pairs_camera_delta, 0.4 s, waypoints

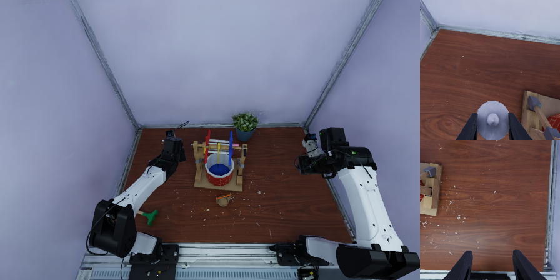R 382 109 710, 2 27 96, 100 -2 -2, 49. L -170 54 876, -9 -21 97, 99 -15 6, 35. Camera 895, -3 -64 -77

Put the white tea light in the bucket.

R: position x=+0 y=+0 z=+0 grip=+1 | L: position x=+33 y=+81 z=-100 rotation rx=-3.0 ry=-3.6 rz=-5.8 grip=-35
